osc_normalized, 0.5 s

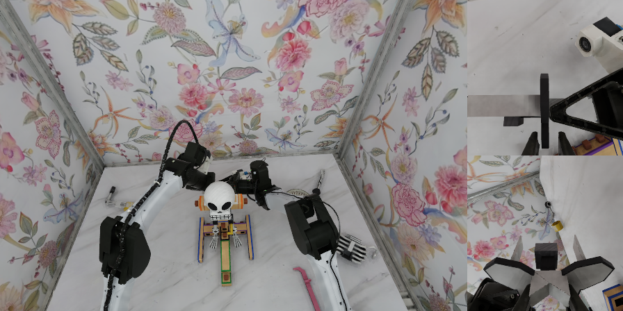R 515 17 101, 21 96 -19, -36 -10 -93, 29. L 502 43 129, 38 -33 -86, -31 -93 23, 20. Camera -60 -28 866, 70 -3 -72, -6 -100 -2

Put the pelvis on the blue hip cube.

[-0.294, -0.125, 0.060, -0.235, -0.463, -0.008, 0.99, -0.185, -0.030, 0.096, -0.029, 0.029, -0.444, 1.00]
